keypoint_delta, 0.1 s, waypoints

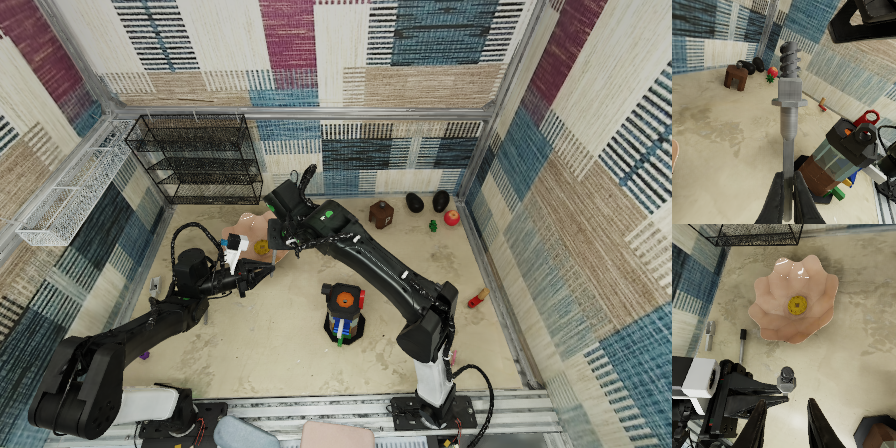R -139 594 457, -45 75 49, 89 36 27, 30. L -183 697 435, 91 14 40, 42 -38 -82, 6. Camera 893, -1 77 64, 100 1 0

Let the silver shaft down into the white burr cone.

R501501500495501495503505497 L500499500497501507502496496
